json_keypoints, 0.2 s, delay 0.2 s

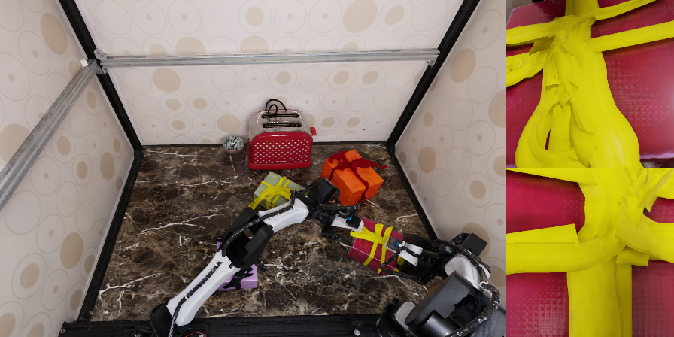R 199 -403 57, 56 18 -81, 77 -49 42, 71. L 277 -268 50, -37 -81 -45, -81 52 -27, 71. Camera -121 77 877, 64 -2 -77, -3 -100 0
{"right": {"points": [131.5, -424.8, 154.2, 163.7, -381.3, 37.8, 233.5, -425.6, 76.2]}, "left": {"points": [321.7, -170.4, 104.5, 240.5, -244.1, 37.9, 313.7, -291.4, 62.5]}}

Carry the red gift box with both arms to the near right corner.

{"right": {"points": [119.0, -428.0, 145.5, 144.4, -378.6, 29.9, 215.1, -425.9, 60.6]}, "left": {"points": [325.5, -163.4, 90.3, 242.2, -235.4, 24.9, 314.6, -283.4, 47.0]}}
